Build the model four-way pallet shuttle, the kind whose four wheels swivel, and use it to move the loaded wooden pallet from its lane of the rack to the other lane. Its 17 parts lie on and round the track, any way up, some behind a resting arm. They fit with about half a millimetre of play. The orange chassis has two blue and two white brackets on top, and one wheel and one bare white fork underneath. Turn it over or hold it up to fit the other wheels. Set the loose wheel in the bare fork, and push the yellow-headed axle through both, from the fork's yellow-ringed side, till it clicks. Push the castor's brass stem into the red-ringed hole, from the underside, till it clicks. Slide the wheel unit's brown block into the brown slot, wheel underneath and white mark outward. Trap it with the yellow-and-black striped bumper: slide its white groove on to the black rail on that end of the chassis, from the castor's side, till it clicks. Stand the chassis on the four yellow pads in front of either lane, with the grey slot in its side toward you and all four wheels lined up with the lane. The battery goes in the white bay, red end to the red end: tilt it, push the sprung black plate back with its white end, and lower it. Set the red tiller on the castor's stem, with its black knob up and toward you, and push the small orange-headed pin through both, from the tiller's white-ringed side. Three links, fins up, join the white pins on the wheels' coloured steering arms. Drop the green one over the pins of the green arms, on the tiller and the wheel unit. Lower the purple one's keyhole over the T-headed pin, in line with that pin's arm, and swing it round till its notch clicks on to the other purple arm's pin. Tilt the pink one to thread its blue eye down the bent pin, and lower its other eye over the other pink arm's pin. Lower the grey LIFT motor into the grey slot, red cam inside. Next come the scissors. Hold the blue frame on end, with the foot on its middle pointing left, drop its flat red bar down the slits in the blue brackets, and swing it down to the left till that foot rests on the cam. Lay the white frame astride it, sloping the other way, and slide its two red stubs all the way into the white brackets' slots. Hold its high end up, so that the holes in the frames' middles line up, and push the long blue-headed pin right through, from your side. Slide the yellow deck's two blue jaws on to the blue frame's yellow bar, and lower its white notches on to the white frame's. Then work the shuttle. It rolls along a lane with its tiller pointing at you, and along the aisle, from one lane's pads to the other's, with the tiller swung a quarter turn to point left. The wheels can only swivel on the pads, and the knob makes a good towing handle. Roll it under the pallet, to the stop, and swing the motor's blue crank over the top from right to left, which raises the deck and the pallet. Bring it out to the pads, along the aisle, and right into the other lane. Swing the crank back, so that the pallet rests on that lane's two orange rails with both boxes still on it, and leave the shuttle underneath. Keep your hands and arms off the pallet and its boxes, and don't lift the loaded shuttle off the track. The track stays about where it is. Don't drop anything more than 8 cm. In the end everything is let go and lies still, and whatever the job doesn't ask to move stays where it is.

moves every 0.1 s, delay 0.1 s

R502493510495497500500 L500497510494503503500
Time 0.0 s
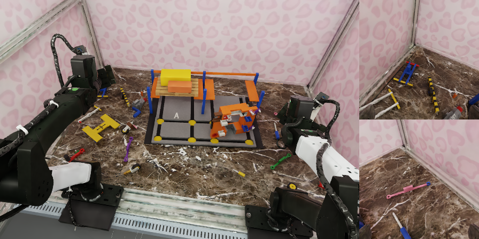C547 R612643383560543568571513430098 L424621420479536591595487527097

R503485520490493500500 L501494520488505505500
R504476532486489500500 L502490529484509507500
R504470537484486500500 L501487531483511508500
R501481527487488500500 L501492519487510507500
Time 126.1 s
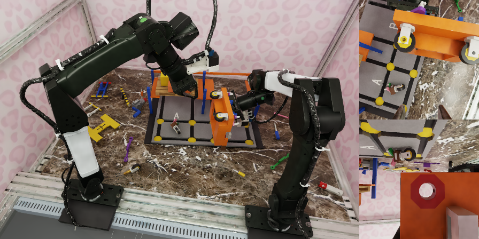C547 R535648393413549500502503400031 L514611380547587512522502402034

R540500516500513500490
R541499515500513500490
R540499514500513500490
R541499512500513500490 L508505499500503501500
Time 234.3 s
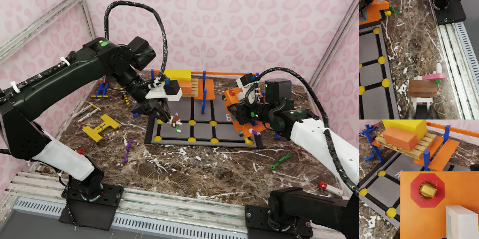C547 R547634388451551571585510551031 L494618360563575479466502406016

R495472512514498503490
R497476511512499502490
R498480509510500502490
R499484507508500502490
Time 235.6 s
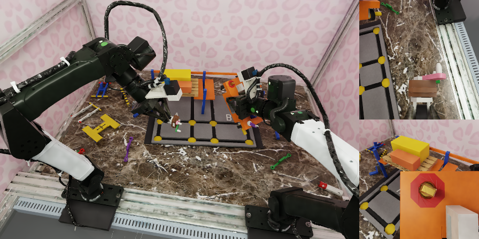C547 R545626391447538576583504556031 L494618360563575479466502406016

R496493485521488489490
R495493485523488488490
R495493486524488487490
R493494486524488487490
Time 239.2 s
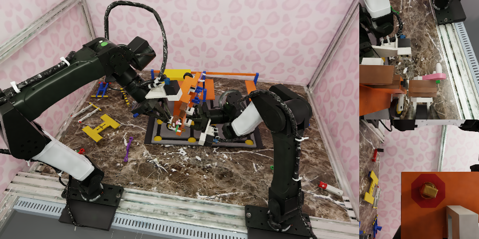C547 R500641381402494483508401488031 L494618360563575479466502406016

R498514504490501497490
R498515505489502496490
R498513505489502496490
R498510504490502497490
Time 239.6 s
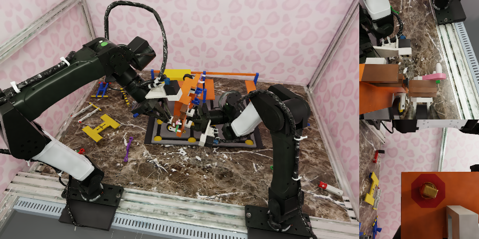C547 R500642381402494482508401489031 L494618360563575479466502406016

R499508504492502497490
R499506503494502498490
R499504502496501499490
hold
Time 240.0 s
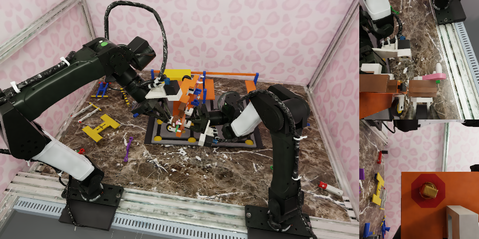C547 R500644382401496484505400495031 L494618360563575479466502406016

hold
hold
R500498498
R500498498
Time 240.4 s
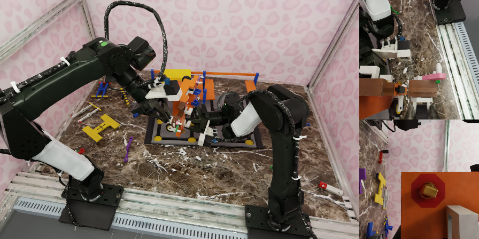C547 R500645382401496485505400497031 L494618360563575479466502406016

R500498498
R500498498
R500498499
R500498499
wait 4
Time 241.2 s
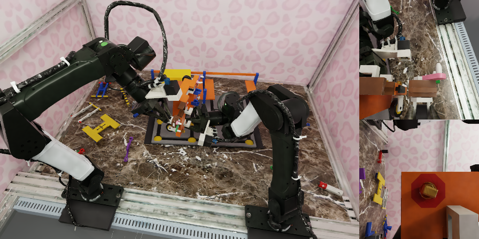C547 R500644382401496485505400497031 L494618360563575479466502406016

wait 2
L501500502499501500490
L502499504
L503499505
L505498506
L506496506
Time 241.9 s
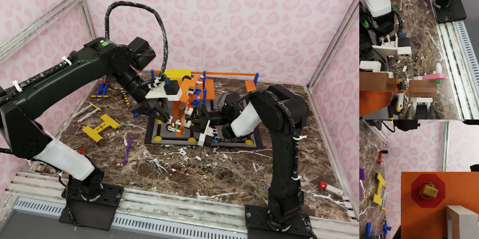C547 R500644382401496485505400496031 L494619361562576478467500406016

L506494506501503498490
L506494506501503498490
L506494506501503498490
L506495506500502498490
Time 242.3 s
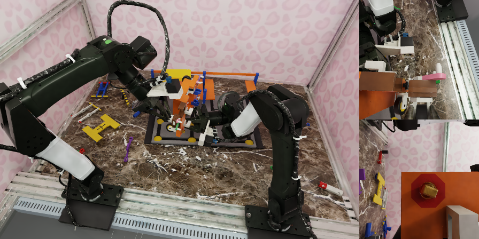C547 R500644382401496485505400496031 L494619363561576478466500406016

L506495506500502497490
L506495504500502497490
L505494502500502497490
L505493501500503497490
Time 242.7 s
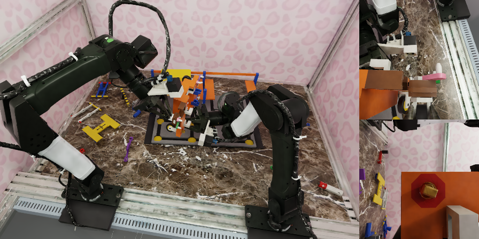C547 R500644382401496485505400496031 L494620364561576479467500406016

L506493501501503497490
L506494500500503497490
L505495500500502497490
L504496500
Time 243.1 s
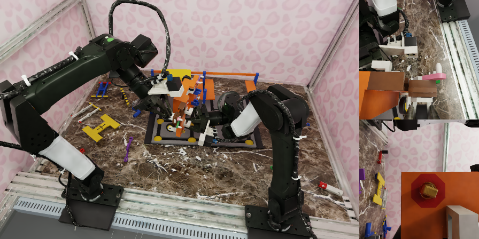C547 R500644382401496485505400496031 L495619364562576478466501406016

L503497500
L502497500
L502499500
L501500500
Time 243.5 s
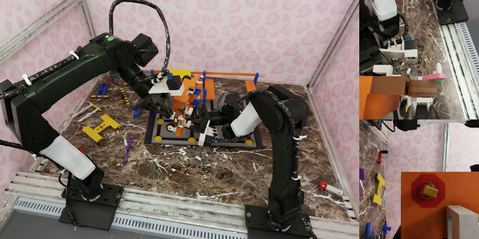C547 R500644382401496485505400496031 L496618364563575477465501406016

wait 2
L502500499
L503500499500501500490
L502500500
L502500502
L501499502
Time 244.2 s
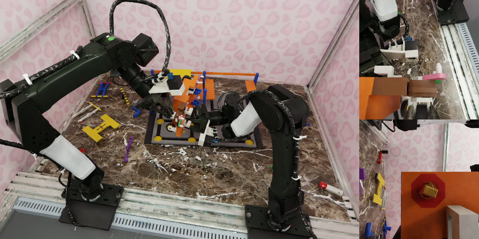C547 R500644382401496485505400496031 L496618365563575477465501406016

L501499502501500500490
L500499502
L500499502
L500499503
L500500503
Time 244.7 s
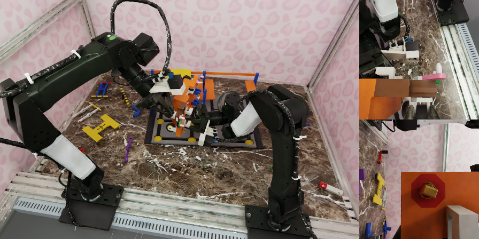C547 R500644382401496484505400496031 L496618365563574477465501406016

L501500503
L501500503
L501500503
L501500503
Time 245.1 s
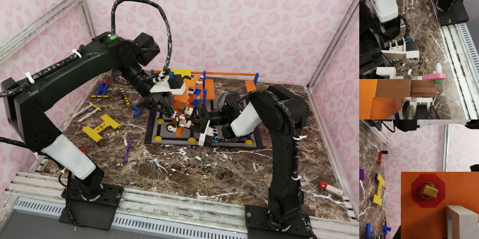C547 R500644382401496484505400496031 L497618365563575477464501407016

L501500503
L501500503
L501500503
L501500502
L501500502
L501500502
L500500502
L500500502
L501500502
L501500502
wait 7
L500500503
L500499504
L500499505
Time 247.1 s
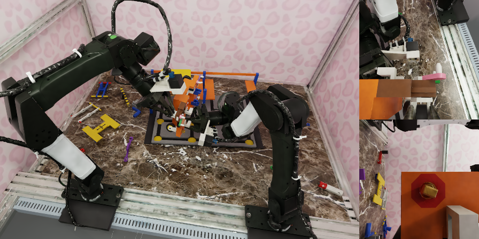C547 R500644382401496485505400496031 L497618366562575477464501407016

L500500504
hold
L498499499
L498499499
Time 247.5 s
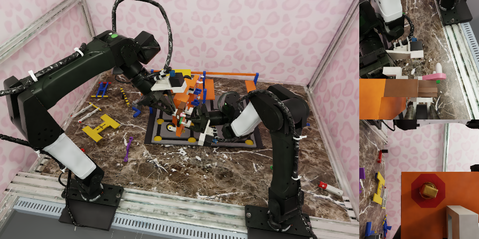C547 R500644383401496485505400496031 L497618367563575478465502407016

L498499499
R500500498 L499499498
R500500498 L499499498
R500500498 L499499498
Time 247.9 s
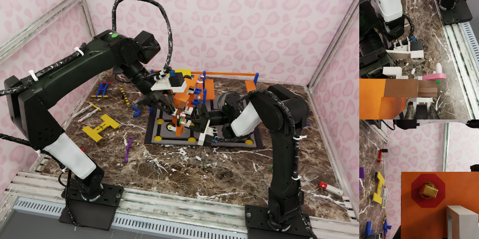C547 R500644383401495485505400496031 L497618367563575478464502407016

R500500498 L499499498
R500500498 L499500498
R500500498 L499500498
R500500498 L499500498
R500500498 L499500498
R500500498 L499500498
L499500498
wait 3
L500500502
L501500504
L502499504
L503499507
L504500510
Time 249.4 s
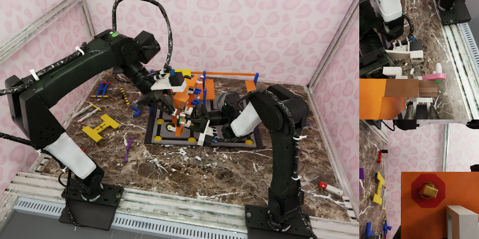C547 R500644382401495485505400497031 L497618367562575477464501407016

L503500509
L504500509
L503500508
L503500508
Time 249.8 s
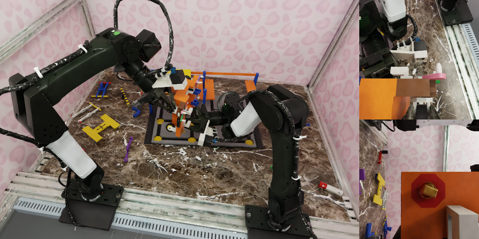C547 R500644382401496485505400497031 L498618370563574477465501406016

L503500508
L502500505
L501500504
L501500502
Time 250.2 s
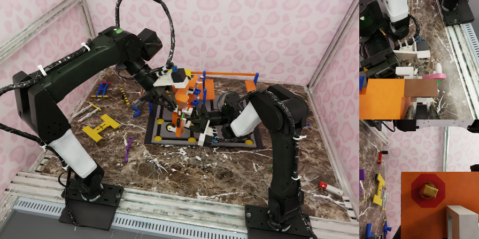C547 R500644382401496484505400497031 L498618371563575477464501407016

L501500501
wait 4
L501500501501500500514
L501500501501500500505
hold
R499500498
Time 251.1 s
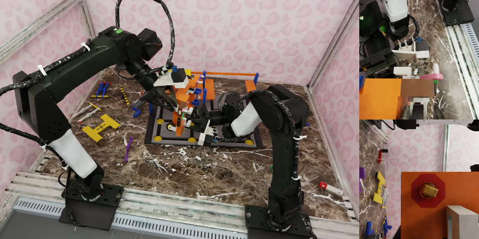C547 R500644383401496485505400497031 L499617371563574477464501407023

R499500498
R499500498
hold
L493494503
L486487505499499501500
L478480507
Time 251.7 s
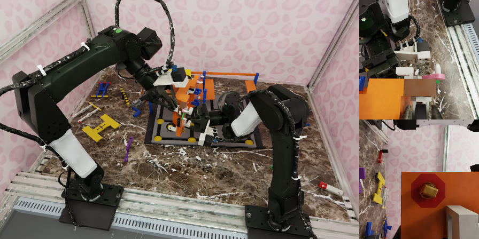C547 R500644383401496485505400497031 L498616372563574478465503407021

L473479506497500502500
L480488500496502502500
L487498491494503503500
R502499504 L493505485492504503500
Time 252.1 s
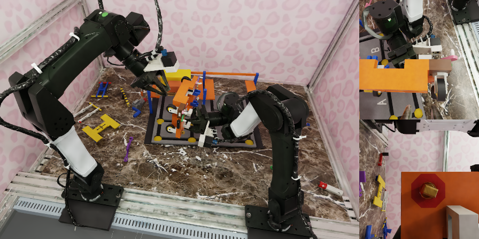C547 R499645381402496483505400496031 L492608378565574484468508406021

R502499504 L496505487492503502500
R502500504 L497504489493502502500
R501500504 L498503490493502501500
R501500503 L498502491495501501500
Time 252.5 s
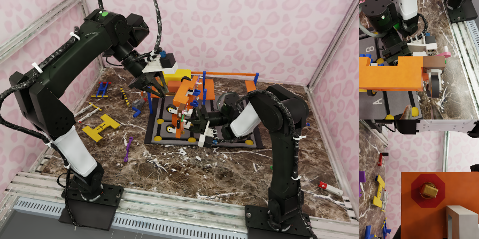C547 R499645381402496483505400496031 L491609376563575481466505406021

R500500503 L499501494496501501500
R500500502 L499501496
hold
hold
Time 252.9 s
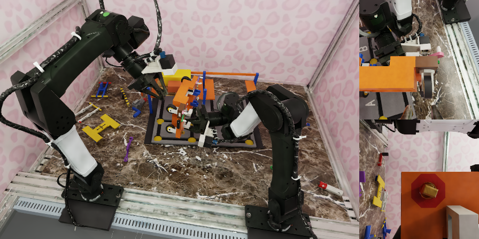C547 R499644381402496483505400496031 L491609374562575477465500406021

hold
hold
hold
hold
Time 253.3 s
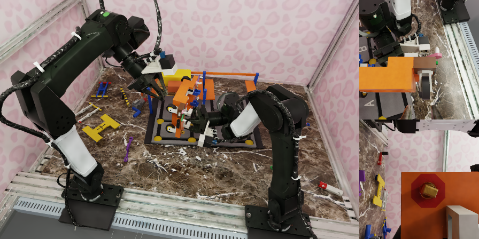C547 R499644381401496484505400496031 L491609374562575477465500406021

hold
hold
L492502507500493503513
L484504514499486506513
L477506519498479508508
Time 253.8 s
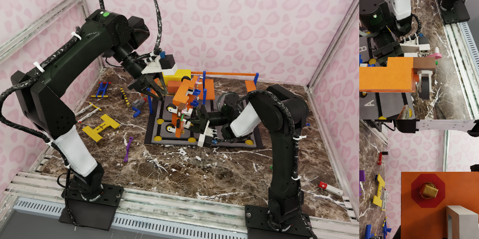C547 R499644381401496484505400496031 L491609375562575477466499406029

L471508522498475510500
L468508520498473510500
L467508519498472511500
L467509519498472510500
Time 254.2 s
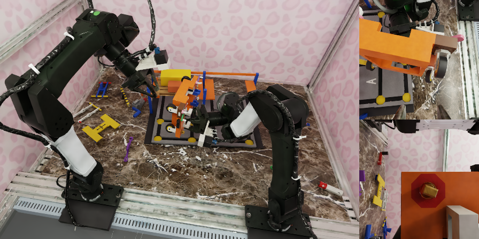C547 R499644381401496484505400496031 L483611381561579488488495401033

L467509520498471510500
L466510520498471510500
L466509520499471510500
L467510522499471510500
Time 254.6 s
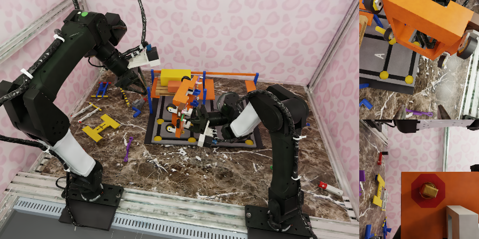C547 R499644381401496484505400496031 L475613386556583501514491401033

L468511523499470509500
L470514529498470509500
L472517533498470509500
L475520539499470509500
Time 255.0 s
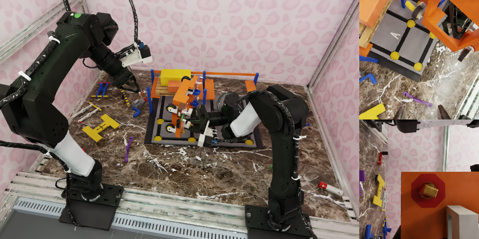C547 R499644381401496484505400496031 L467615392548587511539490409033

L478526544498470509500
L482522537499476507500
L483522539500477507500
L482522541501476506500
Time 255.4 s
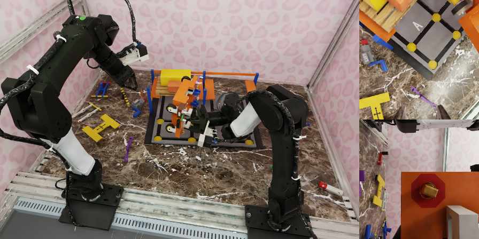C547 R499644381401496484505400496031 L462621402539590518560490420033

L484519536501478506500
L482523538501477506500
L481524540502475506500
L482521536502478506500
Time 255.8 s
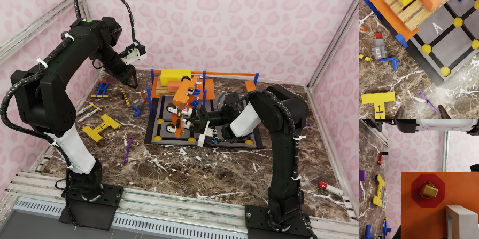C547 R499644381401496484505400496031 L460627411532592522573491432033

L481523538502476506500
L480524540503475506500
L481520534504477505500
L479523536504476505500
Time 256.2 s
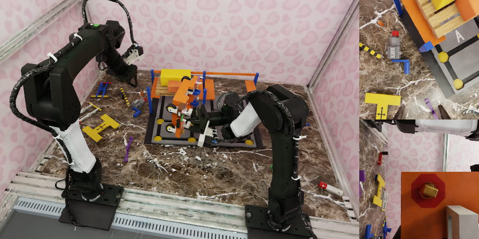C547 R499644381401496484505400496031 L457634420525593526584493447033

L477524538504474505500
L480519533504477505500
L477523534504475505500
L476524534505474505500
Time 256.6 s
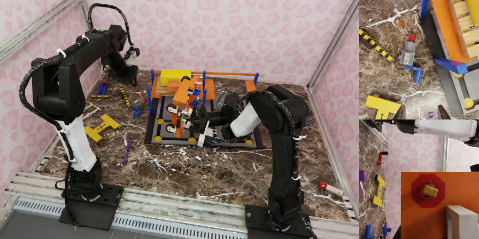C547 R499644381401496484505400496031 L454641429518594530593494463033

L478519529505478505500
L475523531506475505500
L474524533507473505500
L477519527506477505500
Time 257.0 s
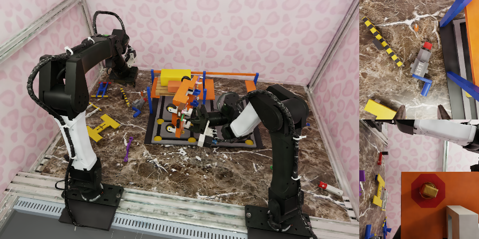C547 R499644381401496484505400496031 L450648436510594533598496480033

L474522528507475505500
L472523529508473505500
L469526531509470505500
L469527530509471504500
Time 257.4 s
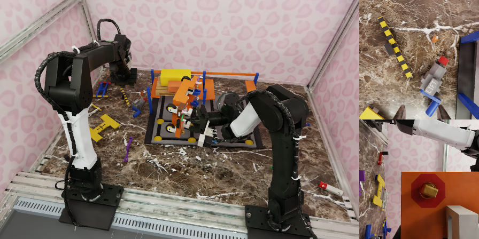C547 R499644381401496484505400496031 L446655443502593537600498500033

L472521525508475504500
L474514522509477504500
L476510519509479504500
L477510516508481504500
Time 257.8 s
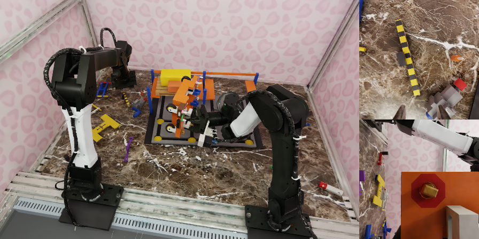C547 R499644381401496484505400496031 L441663449494592540598499519033

L478510513507483505500
L480509510505486505500
L480508509505487505500
L481508508505488505500
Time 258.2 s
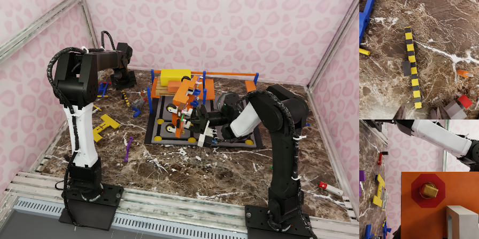C547 R499644381401496484505400496031 L439665452489590542596498528033

L480508508505487505500
L480509507505487505500
L481507506504489505500
L483505504504490505500
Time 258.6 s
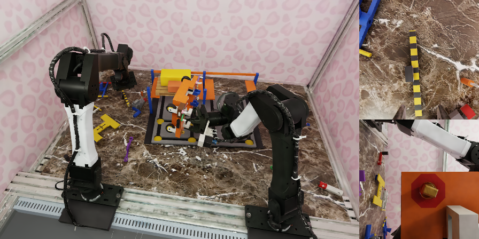C547 R499644381401496484505400496031 L438667453487589543594498534033

L484503504503492505500
L485502503503493505500
L485502502503493505500
L485502502503493505500
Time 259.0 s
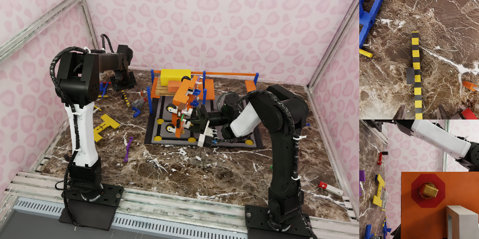C547 R499644381401496484505400496031 L437668454486589543593497536033

L487502502502494504500
L491500502502496503500
L495500501501498502500
L498500500
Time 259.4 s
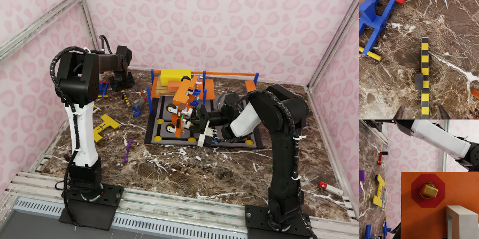C547 R499644381401496484505400496031 L434668454481588544591500541033

hold
hold
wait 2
L498509505
L496517509
